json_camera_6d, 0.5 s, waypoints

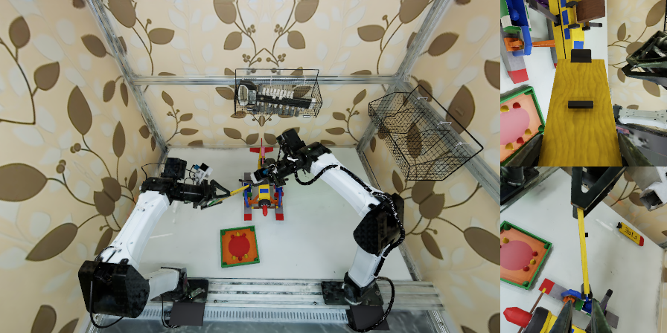R 21 57 734, -78 44 43, -38 -90 22, 15. L -96 107 718, 84 19 50, 52 -49 -70, 62. Camera 871, -2 -64 -77
{"right": {"position": [0.021, 0.057, 0.734], "rotation": [-0.487, -0.007, -0.873, -0.385, -0.896, 0.222], "gripper": 0.015}, "left": {"position": [-0.096, 0.107, 0.718], "rotation": [-0.110, -0.852, 0.511, 0.524, -0.487, -0.699], "gripper": 0.062}}

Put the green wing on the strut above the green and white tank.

{"right": {"position": [0.081, 0.057, 0.749], "rotation": [-0.834, -0.110, -0.540, -0.147, -0.900, 0.411], "gripper": 0.018}, "left": {"position": [-0.100, 0.066, 0.692], "rotation": [-0.277, -0.564, 0.778, 0.442, -0.794, -0.418], "gripper": 0.021}}
